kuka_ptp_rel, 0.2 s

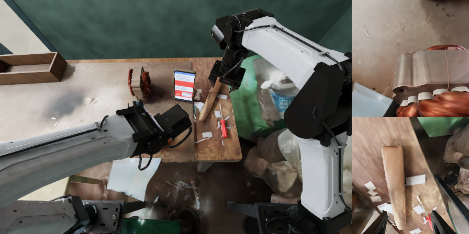R joints 23 137 127 -79 0 48, 430 -132 74, 1 0 -100, -43 -90 -1, 61. L joints -52 94 60 -55 -25 -71, 229 136 67, 34 25 -91, 35 -93 -13, 31. Camera 62 21 563, 44 4 -90, 1 -100 -4

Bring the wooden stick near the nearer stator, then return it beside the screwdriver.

R: PTP_REL {A1 -2.34, A2 -5.10, A3 -5.90, A4 0.51, A5 0.02, A6 -2.27}
R: GRIP(62.4)
L: PTP_REL {A1 2.53, A2 1.26, A3 3.41, A4 -3.82, A5 5.00, A6 1.76}
L: GRIP(0.4)
